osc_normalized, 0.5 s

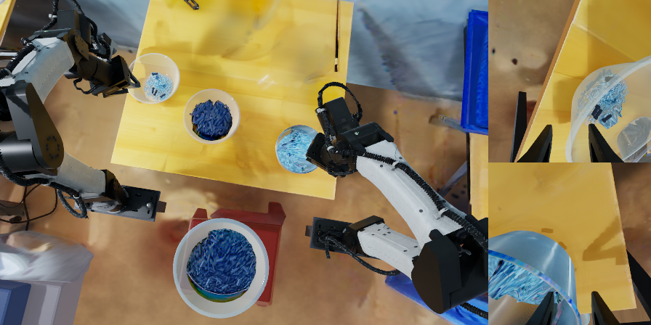R 183 -189 47, 3 8 -100, -35 -93 -9, 36. L 297 328 44, 14 -34 -93, 40 -84 37, 37. Camera 2 -9 849, 17 1 -98, 16 -99 2

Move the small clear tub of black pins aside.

[-0.014, -0.011, 0.238, 0.006, -0.021, 0.093, 0.20, -0.117, -0.178, 0.238, 0.015, -0.004, -0.126, 0.22]
